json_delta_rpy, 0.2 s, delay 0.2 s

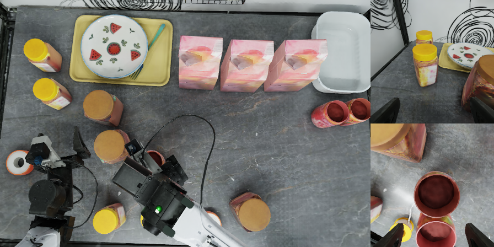R 257 65 120, 19 15 -97, 57 -82 -1, 81. L 356 323 109, 95 21 -23, 22 -98 3, 90. Camera 277 3 865, 15 -1 -99, 2 -100 1

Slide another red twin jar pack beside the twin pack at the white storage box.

{"right": {"position": {"x": -1.6, "y": -0.8, "z": -5.5}, "rotation": {"roll": -0.2, "pitch": 0.3, "yaw": 0.3}, "grip": 0.85}}
